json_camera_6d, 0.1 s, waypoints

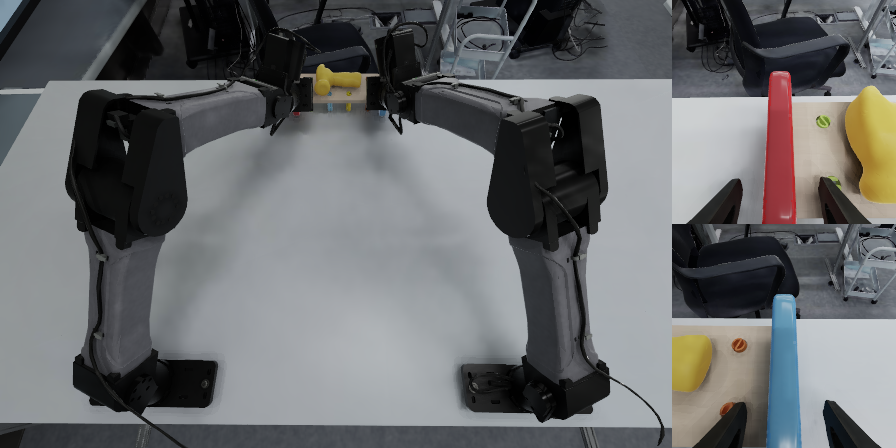R 119 -317 676, 2 -47 88, 100 0 -3, 56. L -102 -316 676, 1 -49 87, 100 1 -1, 56. Camera 563, -1 -40 -92
{"right": {"position": [0.119, -0.317, 0.676], "rotation": [-0.015, -0.881, -0.473, 1.000, -0.004, -0.026], "gripper": 0.056}, "left": {"position": [-0.102, -0.316, 0.676], "rotation": [0.009, -0.869, -0.495, 1.000, 0.014, -0.007], "gripper": 0.056}}

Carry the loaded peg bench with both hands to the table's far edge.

{"right": {"position": [0.127, -0.294, 0.612], "rotation": [-0.003, -0.862, -0.507, 1.000, 0.002, -0.008], "gripper": 0.056}, "left": {"position": [-0.110, -0.294, 0.613], "rotation": [0.007, -0.858, -0.513, 1.000, 0.014, -0.010], "gripper": 0.056}}
